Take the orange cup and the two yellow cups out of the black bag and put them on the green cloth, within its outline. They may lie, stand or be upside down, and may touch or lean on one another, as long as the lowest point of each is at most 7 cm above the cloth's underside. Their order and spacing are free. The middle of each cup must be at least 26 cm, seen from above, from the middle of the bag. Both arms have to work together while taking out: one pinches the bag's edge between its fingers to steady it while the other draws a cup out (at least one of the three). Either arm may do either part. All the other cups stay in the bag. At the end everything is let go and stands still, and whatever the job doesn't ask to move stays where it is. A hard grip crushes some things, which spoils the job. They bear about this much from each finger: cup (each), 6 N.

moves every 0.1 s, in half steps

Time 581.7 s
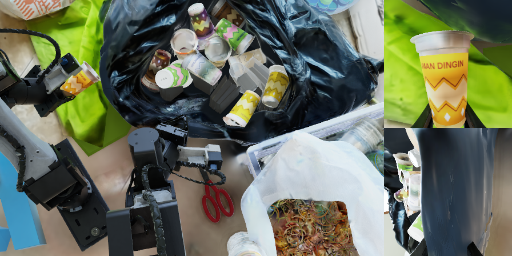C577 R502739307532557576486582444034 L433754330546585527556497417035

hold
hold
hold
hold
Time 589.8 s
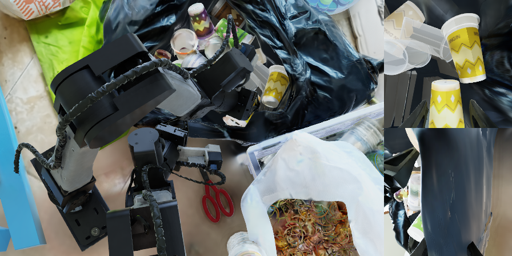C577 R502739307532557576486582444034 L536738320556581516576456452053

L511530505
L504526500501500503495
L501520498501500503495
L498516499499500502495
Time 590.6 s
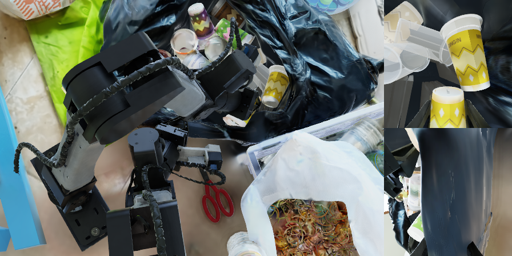C577 R502739307532557576486582444034 L538740321557581517576457452041

L495510497499500502495
L496506498
L496504498
L496504498
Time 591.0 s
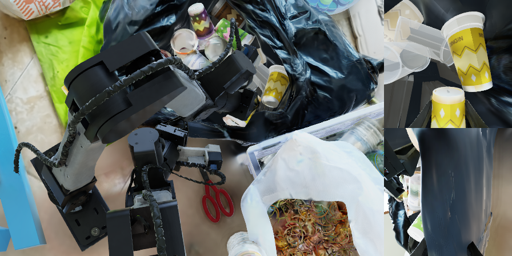C577 R502739307532557576486582444034 L538741321557581517576457452038

L496504498
L493484501
L488466505
L482442509
L480420510
L469404518
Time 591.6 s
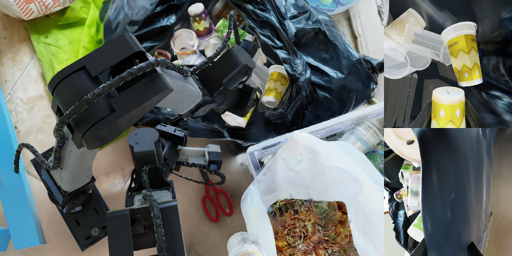C577 R502739307532557576486582444034 L536734322556581518577457453038

L458404517
L453416515
L453426510496504503500
L468452502496506503500
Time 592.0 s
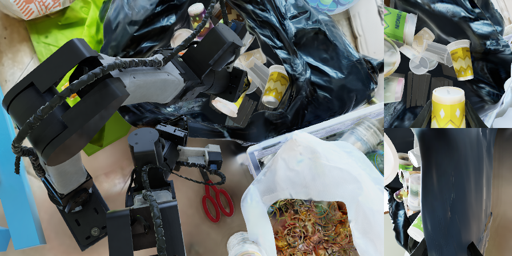C577 R502739307532557576486582444034 L530722326556581519578457454038

L482470496496506503500
L494482490497508501500
L498482495498506499500
L501478498
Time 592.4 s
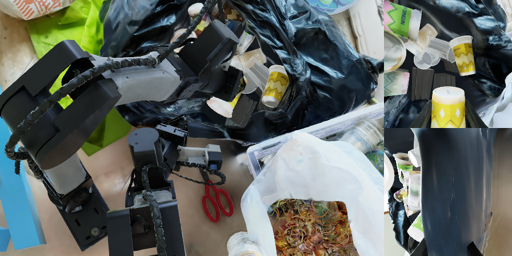C577 R502739307532557576486582444034 L528722325554582517578458454038

L503476499
L504476502
L503480504
L503490504
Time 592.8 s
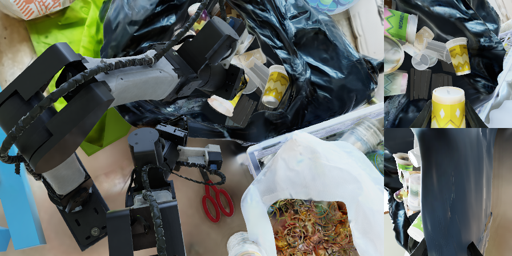C577 R502739307532557576486582444034 L528719325556581517576457452038

hold
hold
hold
hold
L479494507501502503500
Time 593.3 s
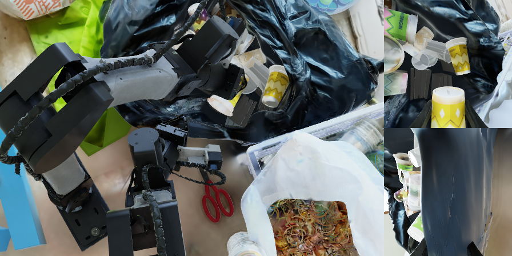C577 R502739307532557576486582444034 L528719325556581516576457452038

L460488514504506506500
L436482522506510510500
L423482520508514511500
L422490513507518512500
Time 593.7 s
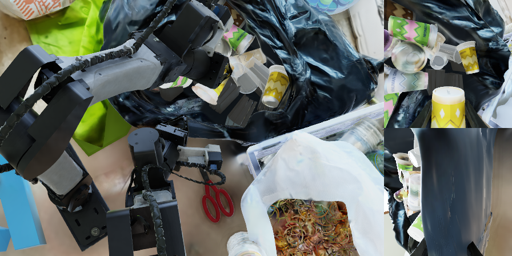C577 R502739307532557576486582444034 L519715331554582519577461449038

L418502509505520513500
L414514502503522517500
L410518503503522517500
L411520501503522517500
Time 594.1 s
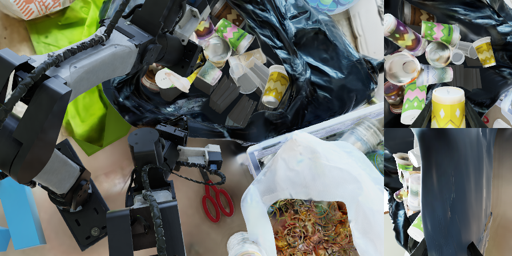C577 R502739307532557576486582444034 L506714336550584519576468443038

L411518501503524517500
L411520499503524517500
L413518500502526514500
L414514502503526512500
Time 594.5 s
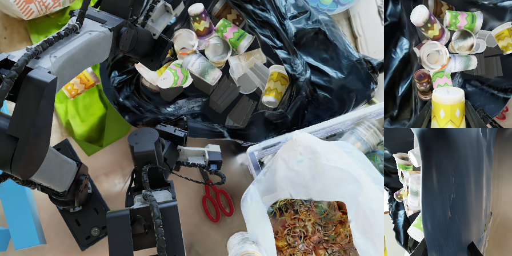C577 R502739307532557576486582444034 L490715340545587518574475437038

L420510505505526513500
L422508509505526513500
L423508511505526513500
L421514510503524512500
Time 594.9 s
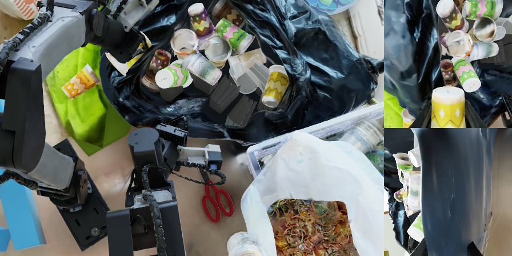C577 R502739307532557576486582444034 L476715344540589520570484431038

L422518509501524512500
L423520507499526511500
L425518508499526511500
L427522509501526512500
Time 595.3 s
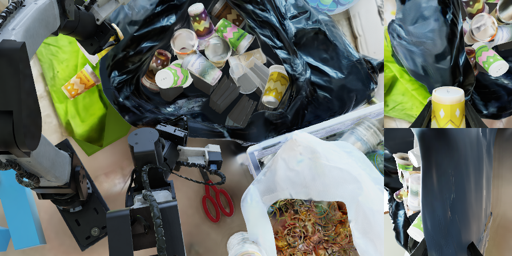C577 R502739307532557576486582444034 L462715349536591521566492425038

L428528507501526512500
L428532507499524511500
L433548509497520510500
L440562509496516507500
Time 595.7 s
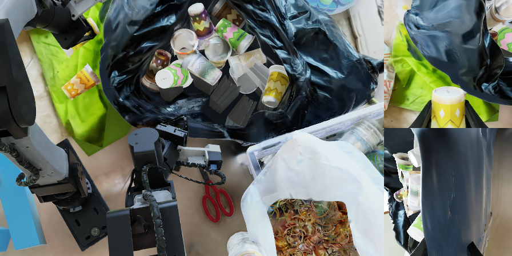C577 R502739307532557576486582444034 L449719353533592521560497420038

L447574508496514505500
L454584508496510503500
L459586516499508502500
L465588516500506500500
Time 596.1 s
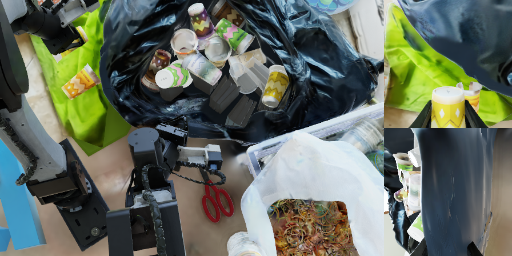C577 R502739307532557576486582444034 L441731354532593518557496418038

L480588517
L495582515
L505572513
L507550508
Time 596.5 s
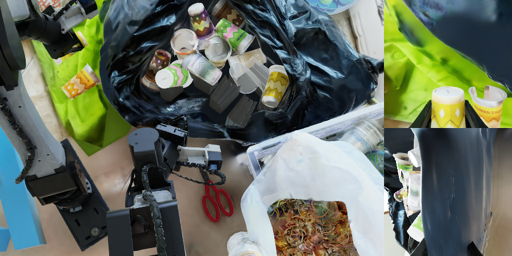C577 R502739307532557576486582444034 L438742357532593518556497417038

L512544503
L515542501
L517546497
L516542490495500497500
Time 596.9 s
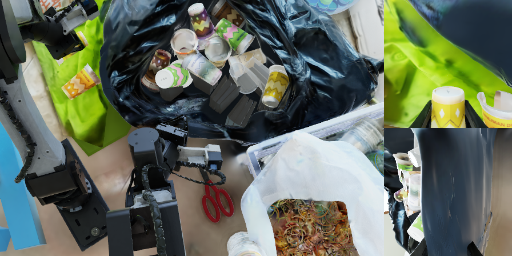C577 R502739307532557576486582444034 L438746358531593521556500417038

L517538488495500497500
L516536486495500497500
L518540482493500496500
L518544477489500495500
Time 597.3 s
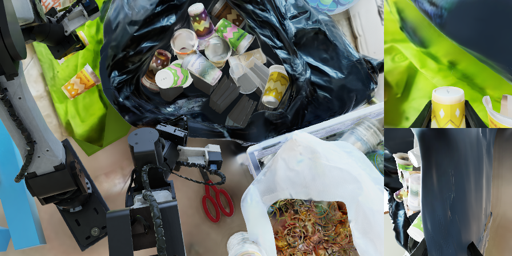C577 R502739307532557576486582444034 L438748360531593522556501417038

L519544476489500495500
L519538476489500495500
L518530477491500496500
L518524477491500496500
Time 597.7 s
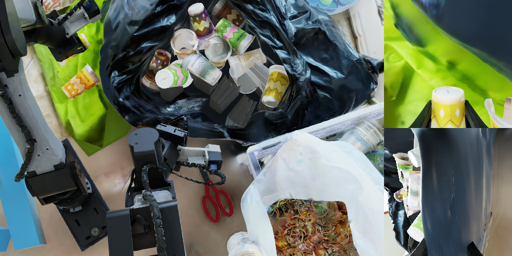C577 R502739307532557576486582444034 L438750360531593522556501417038

L518524477491500496500
L519524476489500495500
L519524476489500495500
L517522475491500496500
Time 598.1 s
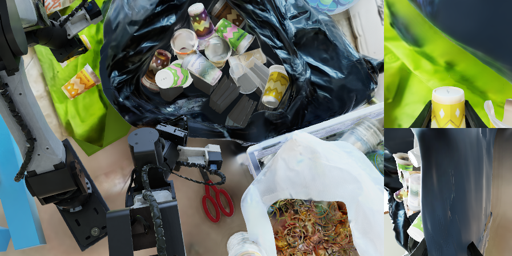C577 R502739307532557576486582444034 L439752359531593520556499417038

L511514481493500496500
L508506488
L504502495
L504500497
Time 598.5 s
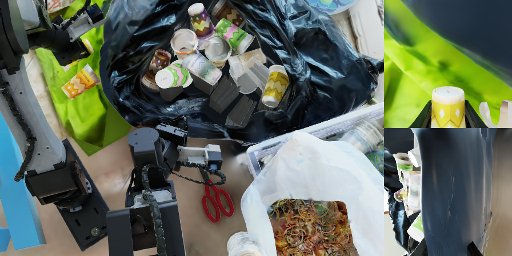C577 R502739307532557576486582444034 L440753357532593519556498417038

hold
hold
hold
L501500498498500499509
L501500498498500499509
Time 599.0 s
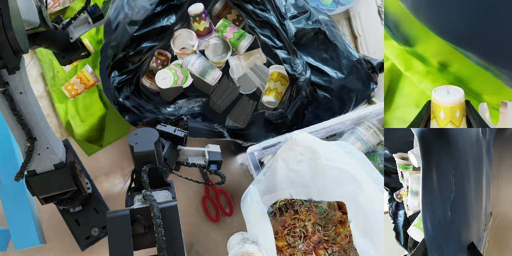C577 R502739307532557576486582444034 L440753357532593519556497417043

L501500498498500499506
hold
hold
hold
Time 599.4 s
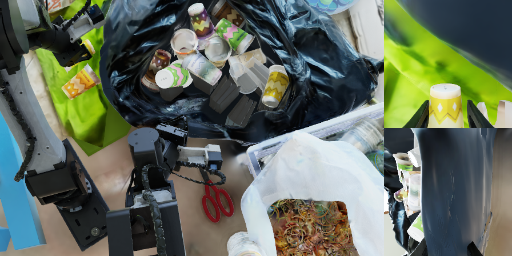C577 R502739307532557576486582444034 L440753357533593518556496417046

L496476500
L494454499
L492420498502500501506
L489388504506500501506
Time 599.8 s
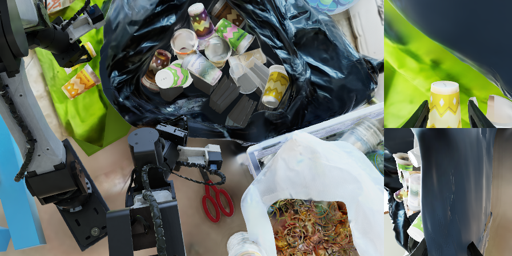C577 R502739307532557576486582444034 L441749355533593515556493417051

L505366503506492496500
L521360494501486489500
L545364482495480482500
L562368474493474479500
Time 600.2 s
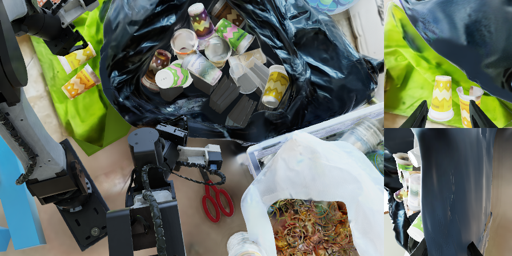C577 R502739307532557576486582444034 L443729354536591519561492421052

L579396470493476479500
L584426465493476479500
L583454458490476480500
L580474459489476481500
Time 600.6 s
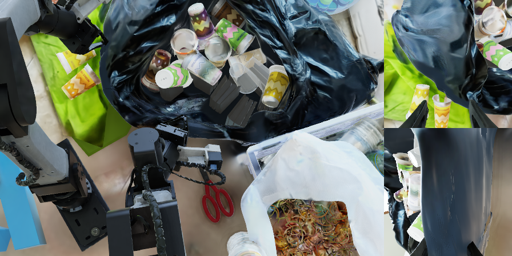C577 R502739307532557576486582444034 L457718349543588518566482427052

L580478468493476483500
L581480475498476486500
L555480493503480488500
L554480500507480490500
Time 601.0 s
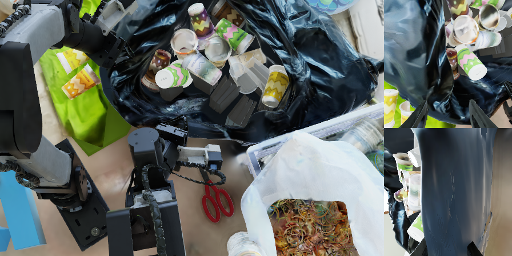C577 R502739307532557576486582444034 L470718342548587515570473434052

L559478502508478488500
L572480493508478488500
L553478501509482491500
L550478507510478489500
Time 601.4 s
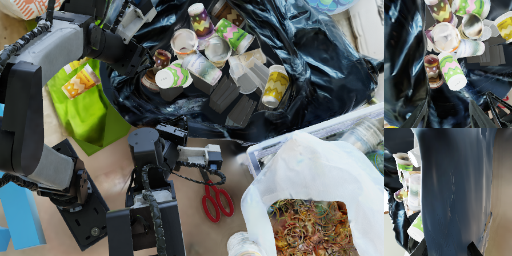C577 R502739307532557576486582444034 L481718337551584515572467439052

L555480507510476489500
L571482497510476489500
L553480506511482492500
L549478513512478490500
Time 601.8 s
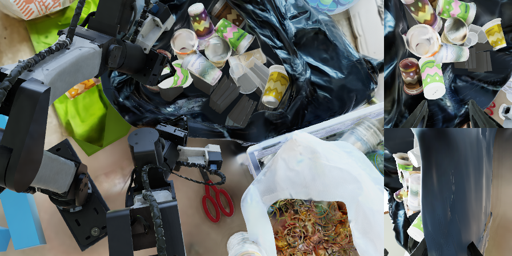C577 R502739307532557576486582444034 L491718332554583515574462444052

L556476514512474488500
L572478504512474488500
L556476509513478491500
L552474517514474489500
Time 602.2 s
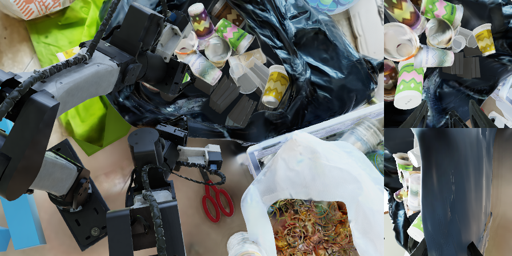C577 R502739307532557576486582444034 L501718328556581517576458450052

L558472517513472486500
L574472507512472484500
L556472514513478486500
L554476517513474486500
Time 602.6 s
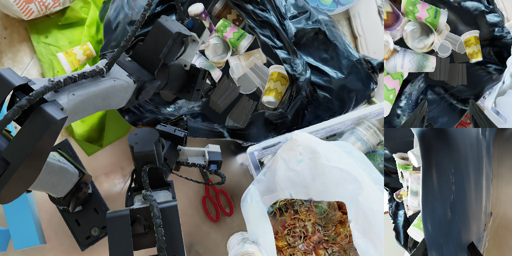C577 R502739307532557576486582444034 L512717324558579520577454455052

L560480514512472486500
L576482504511472483500
L557480510510476485500
L558476517511472483500
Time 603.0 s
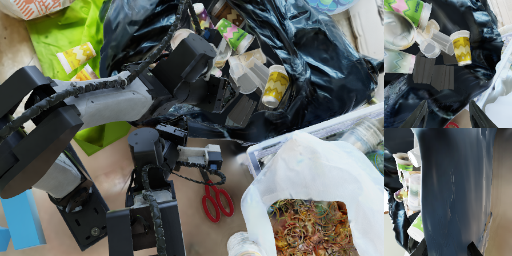C577 R502739307532557576486582444034 L521718320559577522578451461052

L568472520511470481500
L586470511512470479500
L573462520514476480500
L569470532515474478500
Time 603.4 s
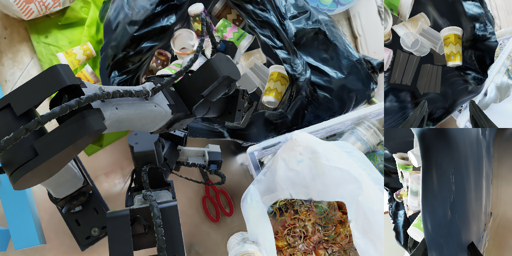C577 R502739307532557576486582444034 L530720315560577524579448468052

L563482535515476478500
L564494533514476480500
L561490525514480480500
L552472534515482478500
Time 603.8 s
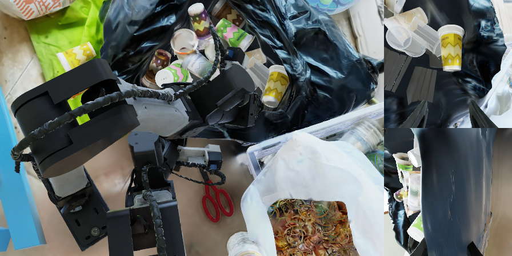C577 R502739307532557576486582444034 L536726314559576527581447474052

L543470539517484479500
L536474540518488482500
L531482537516490486500
L528482534516492486500
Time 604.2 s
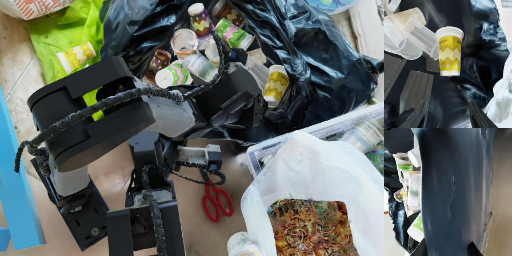C577 R502739307532557576486582444034 L538728315560575529580445476052

L528478534516492486500
L528476534516492486500
L527478531515492487500
L527476531517492488500
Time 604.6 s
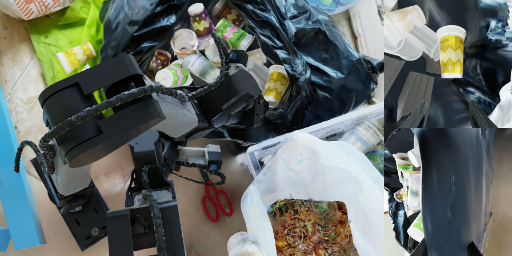C577 R502739307532557576486582444034 L539730316560574529580445476052

L525472530517492488500
L523470529515494487500
L519468529515494487500
L520468528514494489500
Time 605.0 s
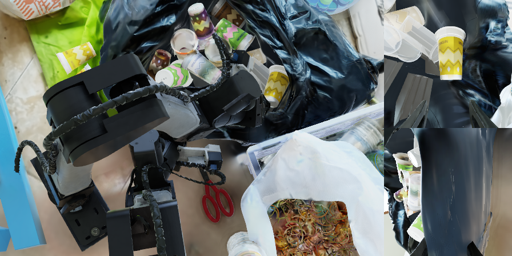C577 R502739307532557576486582444034 L540731316561574530579444476052

L517468528514494489500
L517470528514494489500
L516472526513494491500
L513478520510496494500
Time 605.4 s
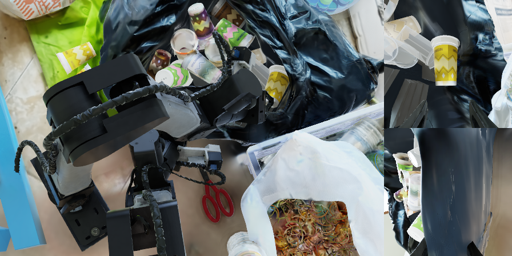C577 R502739307532557576486582444034 L542728319563570534578443475052

L505486512506498496500
L500494504
hold
hold
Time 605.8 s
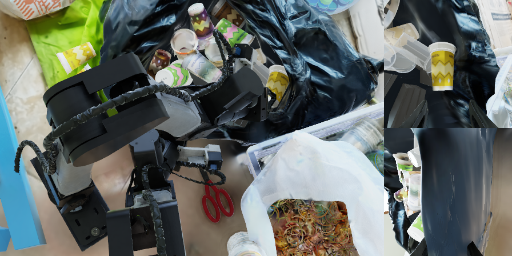C577 R502739307532557576486582444034 L543727320563568536577442474052

hold
L504516500500504500500
L510534503500508500500
L518550504499510502500
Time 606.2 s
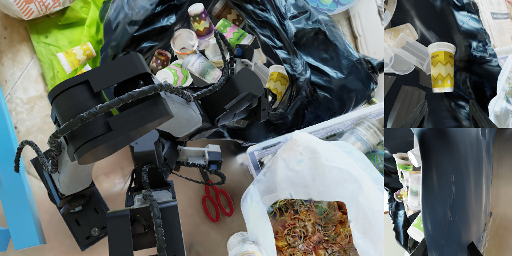C577 R502739307532557576486582444034 L543729320563568536577443472052

L524556505497512501500
L530542510499508497500
L535532515498506495500
L530528512
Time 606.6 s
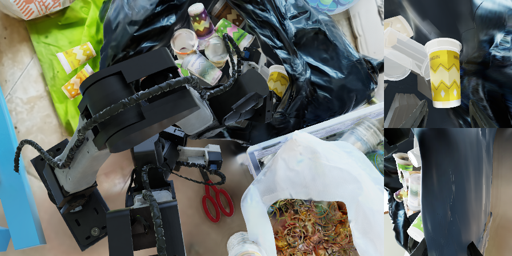C577 R502739307532557576486582444034 L548736322564568534576443470052

L522526509
L514524507
L513524506
L508520502497502501495
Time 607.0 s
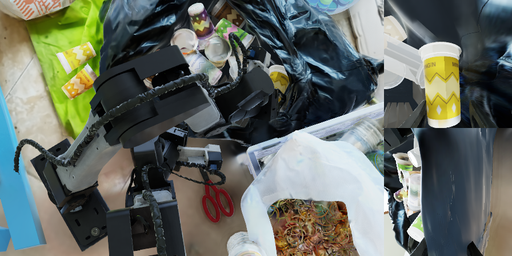C577 R502739307532557576486582444034 L551738323565568534576443469051

L504516500497502501495
L499512497497502501495
L499512497496502500495
L499512497496502500495
